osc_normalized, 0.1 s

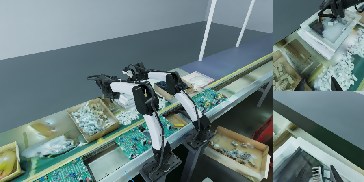R 674 -37 134, 72 45 -52, 57 -82 9, 37. L 498 155 187, 53 -52 -67, -70 -72 0, 42. Camera -310 550 824, 67 -48 -56, -58 -82 0

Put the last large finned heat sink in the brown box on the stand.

[0.000, 0.002, -0.003, 0.000, 0.000, 0.000, 0.18, 0.000, 0.000, 0.000, 0.000, 0.000, 0.000, 0.10]
